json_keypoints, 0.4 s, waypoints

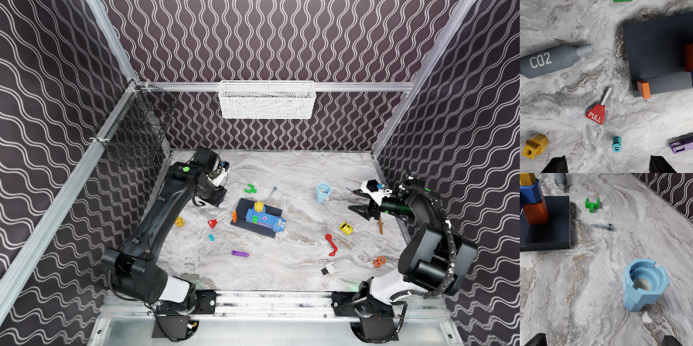R 319 -302 188, 44 77 -46, 88 -46 8, 70. L 307 215 227, 33 -8 -94, -44 -89 -8, 53. Camera -104 45 890, 62 1 -79, 1 -100 0
{"right": {"points": [265.6, -394.9, 242.8, 279.0, -281.7, 184.4, 358.2, -322.9, 191.3]}, "left": {"points": [267.9, 224.1, 339.5, 291.2, 182.0, 223.6, 323.6, 247.7, 229.5]}}

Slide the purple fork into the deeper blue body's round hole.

{"right": {"points": [212.2, -356.6, 260.7, 212.9, -244.1, 200.0, 293.7, -278.1, 201.4]}, "left": {"points": [267.9, 224.2, 339.4, 291.2, 181.7, 223.5, 323.9, 247.9, 229.5]}}
